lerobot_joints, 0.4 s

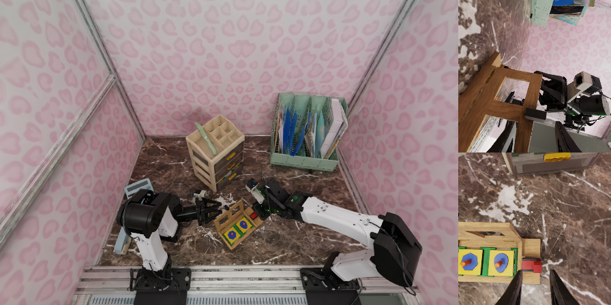R joints 48 82 51 -27 3 6, 245 -54 110, 40 36 -84, 65 -76 -2, 33. L joints -10 106 11 85 68 -98, 234 106 109, 20 -98 -6, 29 0 96, 44. Camera -117 55 887, 64 1 -77, 0 -100 -1
{"right_j1.pos": 47.6, "right_j2.pos": 81.6, "right_j3.pos": 50.9, "right_j4.pos": -27.2, "right_j5.pos": 3.1, "right_j6.pos": 6.0, "right_grip.pos": 35, "left_j1.pos": -9.8, "left_j2.pos": 105.6, "left_j3.pos": 11.1, "left_j4.pos": 85.4, "left_j5.pos": 68.2, "left_j6.pos": -97.9, "left_grip.pos": 45}

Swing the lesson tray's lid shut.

{"right_j1.pos": 48.1, "right_j2.pos": 84.0, "right_j3.pos": 47.4, "right_j4.pos": -24.0, "right_j5.pos": 4.9, "right_j6.pos": 6.9, "right_grip.pos": 35, "left_j1.pos": -9.8, "left_j2.pos": 105.6, "left_j3.pos": 11.1, "left_j4.pos": 85.4, "left_j5.pos": 68.2, "left_j6.pos": -97.9, "left_grip.pos": 46}
